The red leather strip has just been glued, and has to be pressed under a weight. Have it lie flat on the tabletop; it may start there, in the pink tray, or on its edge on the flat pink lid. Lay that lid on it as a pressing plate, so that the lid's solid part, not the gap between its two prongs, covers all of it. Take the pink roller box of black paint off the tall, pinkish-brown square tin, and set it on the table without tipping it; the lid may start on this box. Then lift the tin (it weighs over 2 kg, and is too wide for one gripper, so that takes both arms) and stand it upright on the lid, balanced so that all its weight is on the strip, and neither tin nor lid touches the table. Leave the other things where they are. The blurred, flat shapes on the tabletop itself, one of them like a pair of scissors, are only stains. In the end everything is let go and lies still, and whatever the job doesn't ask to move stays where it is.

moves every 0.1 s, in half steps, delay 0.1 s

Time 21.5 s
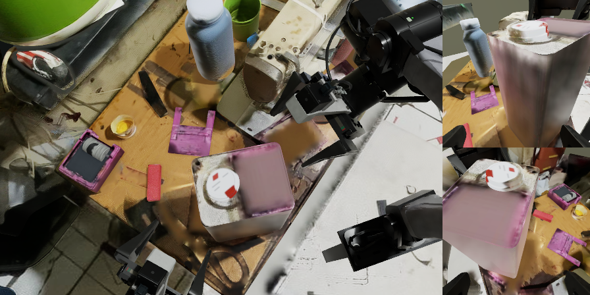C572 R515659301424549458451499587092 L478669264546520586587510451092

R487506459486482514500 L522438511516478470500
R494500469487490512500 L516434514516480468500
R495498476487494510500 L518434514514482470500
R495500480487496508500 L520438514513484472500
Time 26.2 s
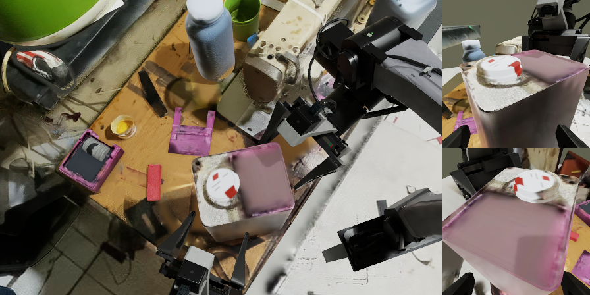C572 R511663291428539443440505580082 L491663270537504593593502463082

R491496495505500507494 L511502507500502498494
R492496497507502507495 L512502502500504498495
R494494497507502507494 L512500500500504498494
R495492493505500507494 L514498498499506496494
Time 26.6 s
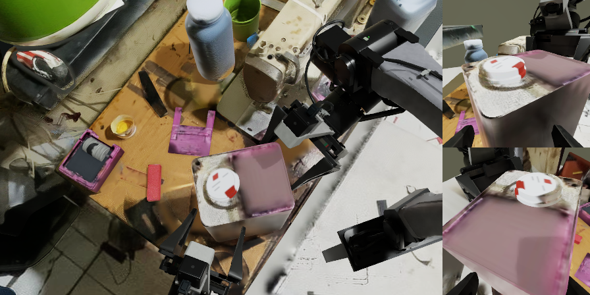C572 R510663291427538443440506580074 L491663271536505593593503464074

R497490490503498508494 L514498498501504496494
R496490488503498508494 L512500498499504496494
R496486488501500508494 L512494502501506494494
R496482488499504510494 L514490502501512494494
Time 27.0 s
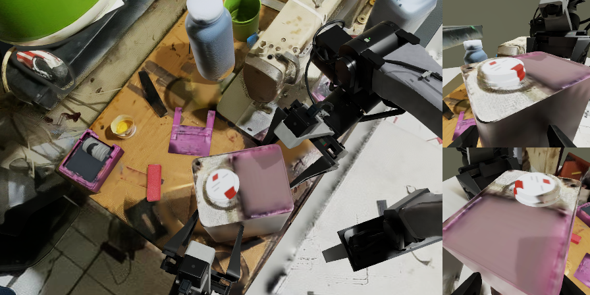C572 R510663291427538443440505580069 L491663271536504593593502464067

R496476486498508514495 L517480506503518490494
R498470484496512517495 L517472510504526485495
R498468486496516519507 L518466516506532483507
R498464486495518521500 L518462518506538483500
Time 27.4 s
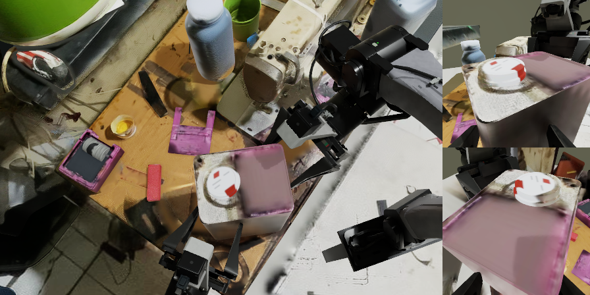C572 R511663291424538448445505584068 L491663273541504591591502459066

R500464486495520521500 L519460520508540483500
R500462484495520523500 L519458520510542483500
R500462482495518523500 L520456518510544483500
R497460480497516523500 L520454516512546484500
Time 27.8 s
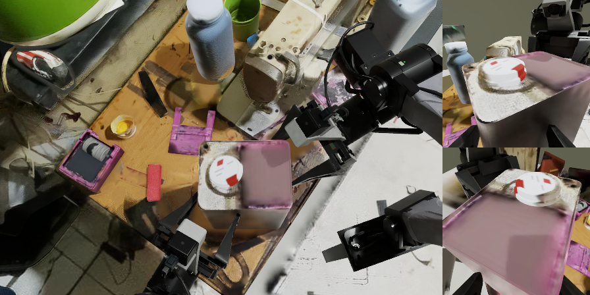C572 R513663293417539461458502591068 L490663278554505584584502446066

R497458478497514523500 L522452513512546484500
R497458476497514523500 L522452511514546484500
R497458474497512525500 L524452511514546486500
R495456476497510525507 L525452509514544486500
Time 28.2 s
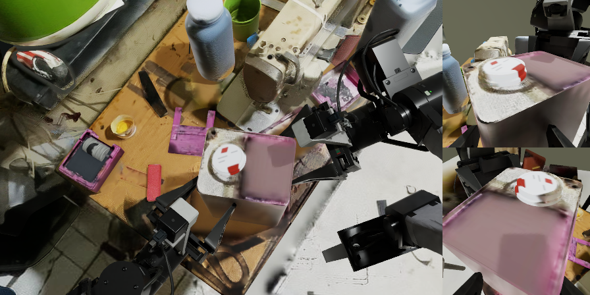C572 R514663294412540474472500596067 L489663282567505574574501433065

R493456477497504525500 L527450503514536486500
R491456479499500524500 L528448500514532486500
R490456481501500524500 L529450502514530486500
R492458481503502522500 L527452507515532488500
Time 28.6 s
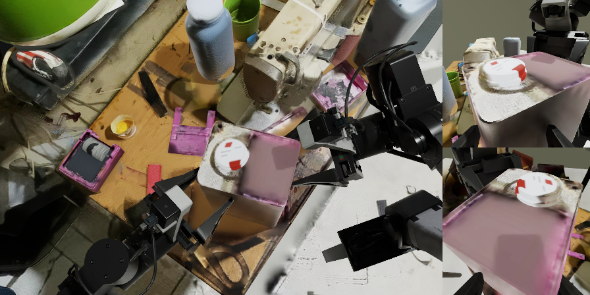C572 R515663293410539481480501598066 L489663284575504566566501425065

R490458481505498522507 L527448503515528488500
R490458483507496521500 L526448501515526488500
R488458483507496523500 L525456503513524490507
R486458482509492523500 L524458501513520490500
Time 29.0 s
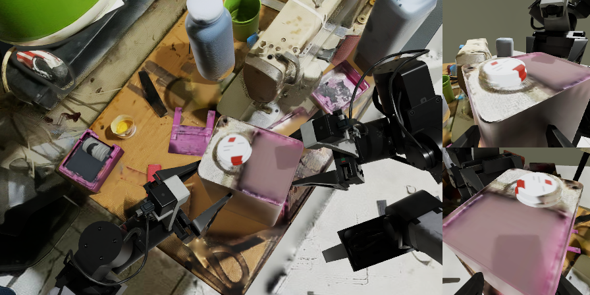C572 R516663293409539487487503599065 L489663286580504560560501420065

R486458482509490523500 L524458497513516490500
R484458482509486523500 L523456493513512490500
R484458482509484523500 L523456493513512490500
R484458482509484523500 L523456493513510490500
